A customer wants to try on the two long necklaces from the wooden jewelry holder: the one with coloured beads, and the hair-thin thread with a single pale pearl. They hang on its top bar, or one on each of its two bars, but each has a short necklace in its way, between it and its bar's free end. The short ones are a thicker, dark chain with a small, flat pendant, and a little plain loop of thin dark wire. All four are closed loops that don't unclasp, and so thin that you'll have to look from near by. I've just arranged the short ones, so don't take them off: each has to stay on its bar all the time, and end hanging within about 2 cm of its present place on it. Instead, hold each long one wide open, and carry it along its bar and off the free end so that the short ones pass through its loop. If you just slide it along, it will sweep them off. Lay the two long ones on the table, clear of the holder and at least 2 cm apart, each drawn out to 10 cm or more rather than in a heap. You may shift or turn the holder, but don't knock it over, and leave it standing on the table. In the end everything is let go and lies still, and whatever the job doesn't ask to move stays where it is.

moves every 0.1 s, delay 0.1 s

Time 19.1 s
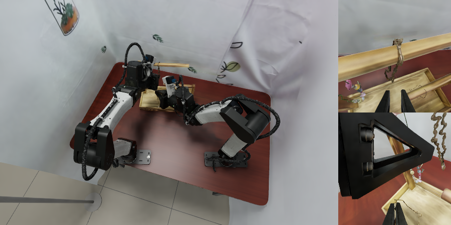C563 R482681372426524563567537565002 L484669389547551572588482456016

R514469471500503490498 L481495483506503501500
R519477468499502485498 L482496484508503501500
R526491466497502479498 L484497487512502501500
R530502465496502475498 L485497490515501501500
R532515467495502473498 L488497494519498501500
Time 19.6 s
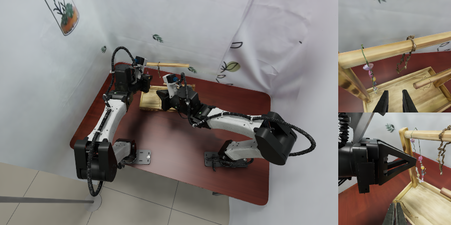C563 R486666361428529563570530565002 L476666385547545576588485455018

R533524469495502473498 L489493499522495501500
R533533474495502476498 L491491503524490501500
R532535478496501479498 L489489507525485501500
R531537482497502484498 L488487508524481501500
R530541484497502486498 L489485508522480499500
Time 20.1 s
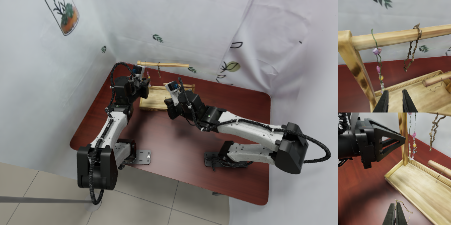C563 R495671352438549561576516564002 L473670384541531586591494458018

R532548486495503487498 L487483508520479497500
R532547488494503488498 L486484508517478496500
R535544490493505489498 L486489506513480496500
R538542492492506489498 L486491504510483496500
R532532494493506492498 L485493502508486496500
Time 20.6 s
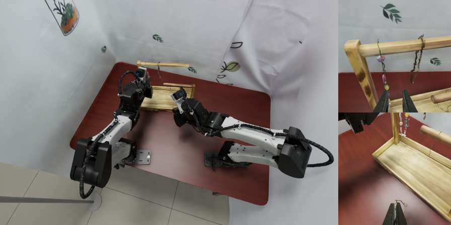C563 R504685348447561559579510561002 L473668386527516595596500473018

R534533492491506491498 L488495500506489497500
R537534490489506490498 L491498498505492497500
R536534489489505490498 L493500497504494498500
R539537486487505489498 L493501497503495498500
R541540484486505489498 L495501498502496498500
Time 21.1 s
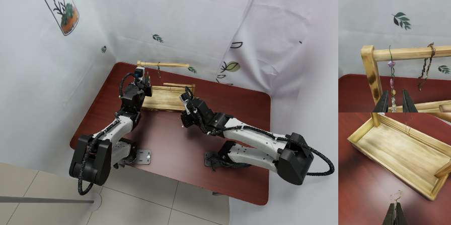C563 R516693349459570558585507552002 L471667387518510598598500482018

R538537484487504489498 L498499499
R539538483487504489498
R540538482487503489498
R534533483488502491498
R532531482489501491498 L501502500
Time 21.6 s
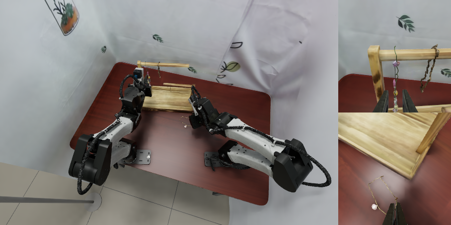C563 R529702348472581552591504542002 L470666387515507599599499485018

R528527482490499493498 L501502500
R528528482491500493498
R525526482491499494498
R520522482492498495498
R517519483493498496498
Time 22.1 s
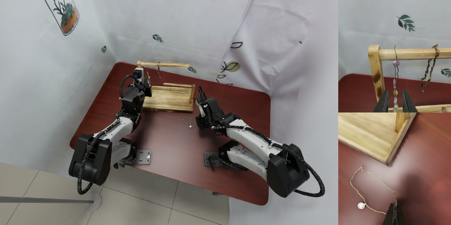C563 R539708347480586547593501537002 L470666387515508599599499485018

R514519483494497496498
R510517483494497497498
R510516483494497497498
R511515484495498498498
R512516483495498498498
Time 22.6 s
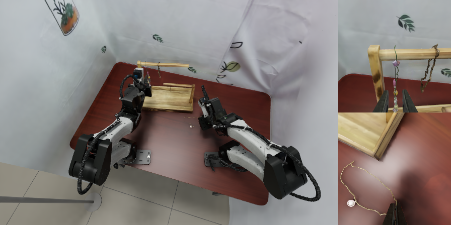C563 R542710347482587546593500537002 L470666387515508599599499485018

R511516483495498498498
R509515483495497498498
R506514483495497498498
R505514483495498499498
R503514483495498499498
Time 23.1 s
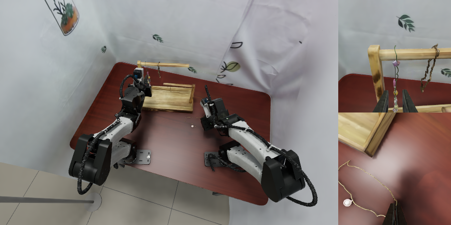C563 R545710347483587546593499537002 L470666387515508599599499485018

R503514484494498499498
R503513484495498499498
R503513484495498499498
R503511486495499499498
R502507491497499499498
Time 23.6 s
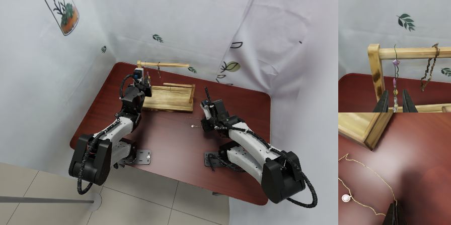C563 R546713344482588543593500538002 L470667387515508598599499485018

R501503496
R500502498
hold
hold
hold
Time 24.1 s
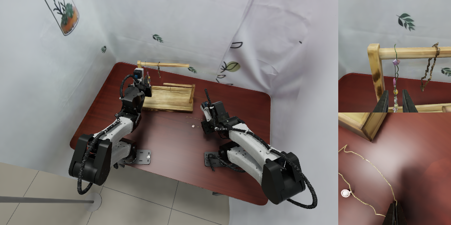C563 R546714342483589541592500538002 L470667387515508598599499485018

hold
R501499501500498500498
R502499500500495500498
R504499499500488500498 L500500502
R506499498500483500498 L501500503
R506499496499477500498 L502499508
R504499494499472500498 L502496512
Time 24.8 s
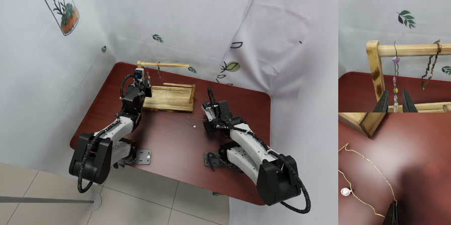C563 R549714342480589540589500546002 L470669387515511598599499485018

R502499494499470500498 L503491516503500499500
R500496496500471501498 L504482518506500498500
R498494498500474501498 L503475517509500498500
R498493499501478501498 L503475515509500497500
R498493499501480501498 L502477514509500498500
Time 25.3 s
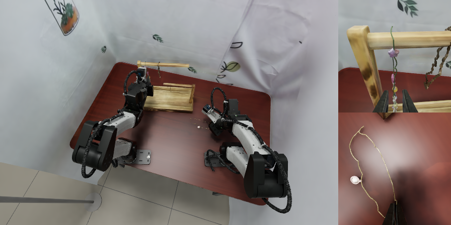C563 R552715341470590531573500569002 L471673392515516598599500485018

R500494499500482501498 L502477514508501498500
R500494499500485501498 L501477512508500498500
R500494499500487502498 L502477511508501498500
R500494499500488502498 L502479510508501498500
R499494500499491502498 L502480509507501498500
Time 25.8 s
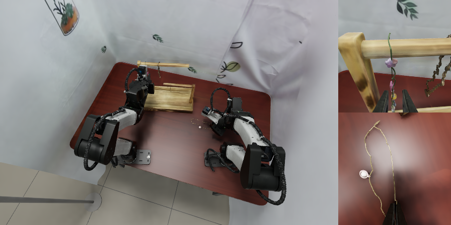C563 R553715340466590527559499581002 L472673394515515598599500485018

R498494501499494502498 L501480507507501498500
R498494501499497502498 L501479506508501498500
R498494501498499502498 L501480506507501498500
R498494501498500503498 L501480505507501498500
R498494501498500503498 L500483504506501498500
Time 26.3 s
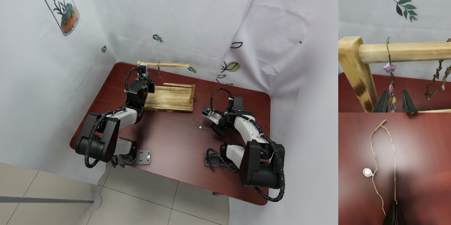C563 R553715340464590525554498584002 L473671395516514598599499484018

R498495502 L499488503504500499500
R498496501 L498494501
R499498500 L499498501
hold
hold
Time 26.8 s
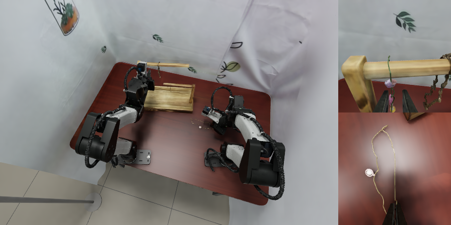C563 R552714340462590523554501584002 L473668396516509598599499484018

hold
hold
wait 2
R500500501500500499514 L500501500500500500481
R500500501500500499506 L500501500500500500481
L500501500500500500495
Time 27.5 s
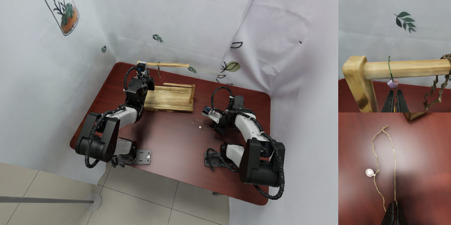C563 R552714340462590523554501584005 L473667396516509598599499484005

hold
hold
hold
hold
R501499500500500499512
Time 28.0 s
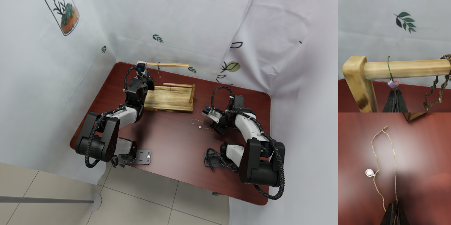C563 R552713340462590523554501584006 L473667396516509598599498484003

R501498500500500499512
R501487501500500499513
R500476500500500500507
R497465501499502500500 L499500497500502500498
R493459499498503501500 L499500495500503500498
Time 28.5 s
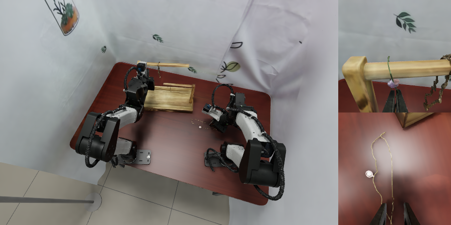C563 R553709342462589524554500584023 L473667397516509598599498484003

R492467495496504501500 L500499493500504500498
R488470494494508503500 L501498487500508500498
R483471494491513504500 L500497480500512501498
R484474497492513504500 L500499479499512501498
R482472501493517504500 L504503476497515502498
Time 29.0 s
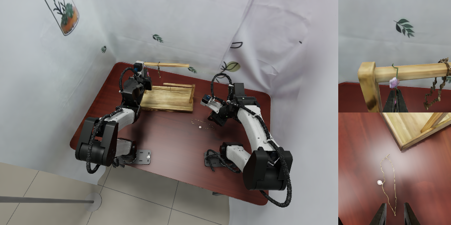C563 R547694344460588524557504582023 L470664395522505598598498479003

R481472503492520505500 L507509473494518502498
R482475503492519504500 L506513474493517502498
R482473506492521505500 L508513472493519502498
R481474507491523505500 L510514470492521502498
R483478507491520504500 L509515472492519502498
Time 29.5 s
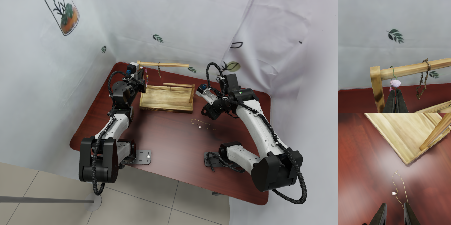C563 R538682345458587524569514571023 L468659388536502593593500464003

R482476509492521505500 L511513471493519501498
R481474511492523505500 L512513472492520501498
R483477510493520504500 L510513475493517500498
R481477516494520505500 L510511478493514500498
R480479520494521506500 L511509482494512500498
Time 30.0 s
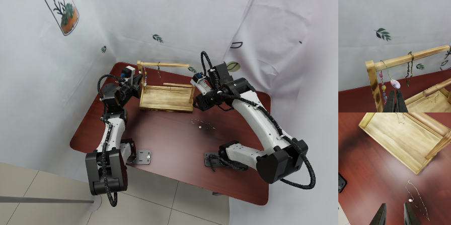C563 R528671349455586525580526555023 L468658380552504585586501448003

R478481521495520506500 L509508485495510500498
R475480526497520507500 L507507489495507500498
R474480530499519507500 L506506491496505499498
R471478536500519508500 L505505493496504499498
R479483531503515507500 L504504494497502500498
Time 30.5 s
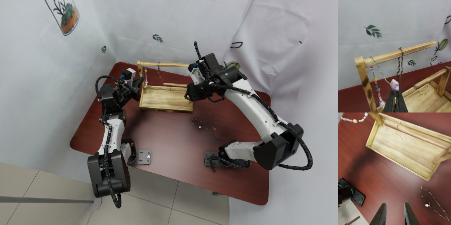C563 R518664355455586525586536535023 L470659377559506581581500441003

R478482532504515508500 L503504495497502500498
R476479534504516508500 L503504495497501500498
R468474540504517509500 L502504496497501500498
R475479534505514508500 L502503498
R476481533504515508500 L501502499
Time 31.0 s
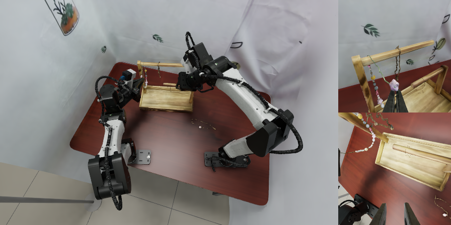C563 R508659364453583529588543520023 L470660376560508580580499440003

R475480534504516508500
R468475540504517510500
R476480532505513508500 L501497500
R476481532504514508500 L501497501
R473480533504515508500 L501497500
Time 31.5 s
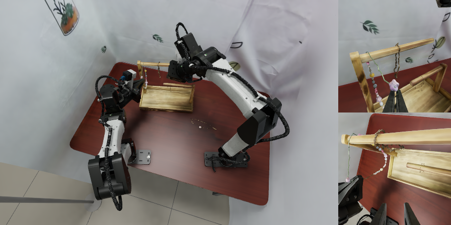C563 R499654373451580535586550506023 L470661376560509580580497440003

R468478536504515509500
R463488533503514507500
R463495529503513506500
R468497524504511505500
R473500519505508504500
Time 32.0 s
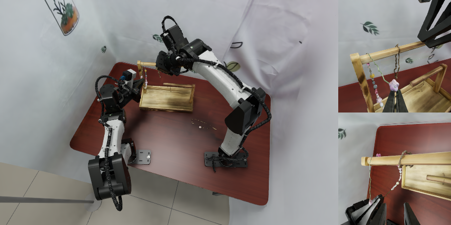C563 R487650381451578539583555495023 L470660376560509580580498440003

R477499518506507504500
R478498517507505504500
R479498517507504503500
R481497516507504503500
R484495516507504503500
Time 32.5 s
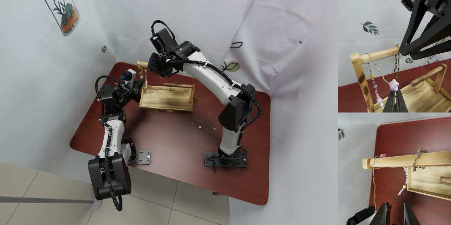C563 R480654382452578539583555491023 L470660376560509580580498440003

R485495515507504503500
R486496515507504503500
R485496515507503503500
R484497515507503503500
R486496515507503503500
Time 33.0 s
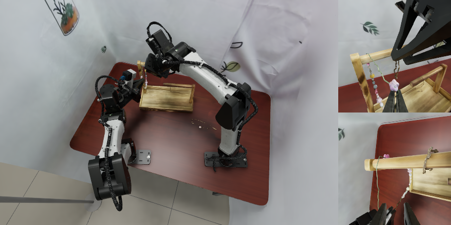C563 R476655382452578540583555491023 L470660376560509580580498440003

R489495514507503503500
R492493514507503503500
R493493514507503503500
R493493513507503503500
R493493513507503503500
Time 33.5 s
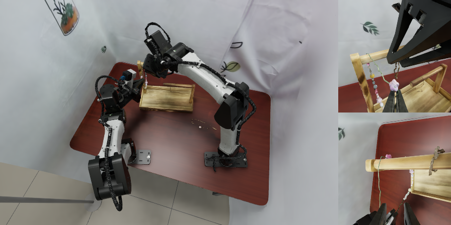C563 R475655383452578540583556491023 L470660376560509580580498440003

R493494511506503502500
R495497508504502501500
R496499505
R498499503
R499497501
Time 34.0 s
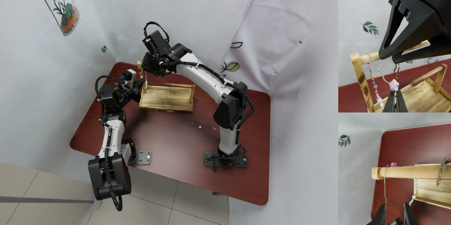C563 R474655386452575545582557492023 L470660376560509580580498440003

R500497500
R500498499
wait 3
R499502500
R497503501
R492506503
R489508505
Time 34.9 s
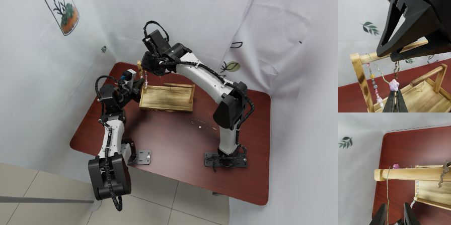C563 R473654386452574546581558492023 L470660376560509580580498440003

R490509505
R491508505
R493506505
R492504505
R492504505
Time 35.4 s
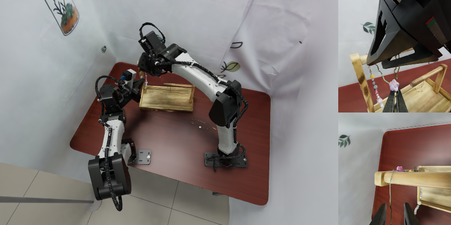C563 R469657388452575545582557492023 L470660376560509580580498440003

R493505505
R493506505
R496504504
R497503503
R498501502
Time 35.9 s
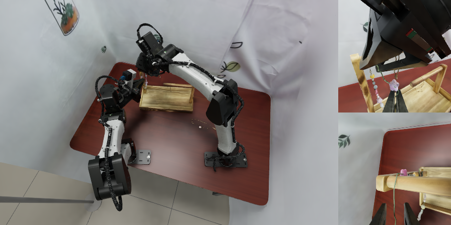C563 R467658389452575545582557492023 L470660376560509580580498440003

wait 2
R499502501
R500502501
R500502501
hold
R500501500500500500477
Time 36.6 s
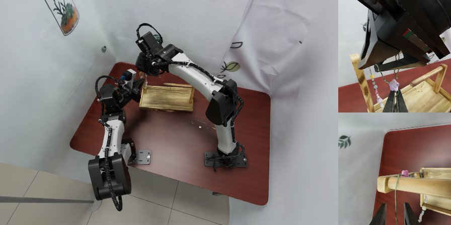C563 R467658389452575546581558492023 L470660376560509580580498440003

R500501500500500500477
R500501500500500500492
hold
hold
hold
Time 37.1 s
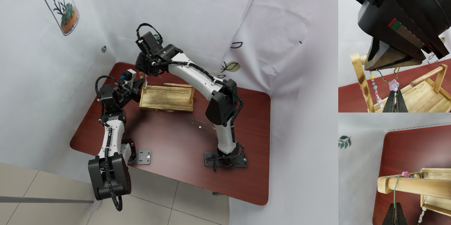C563 R466658390451574546581558492003 L470660376560509580580498440003

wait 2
R501500500 L500499501
R501498500 L500497502
R502493502 L501493504
R503489503 L502489506
R504486507 L502488510
R507486510 L504492513
R508491513 L505497517496501499498
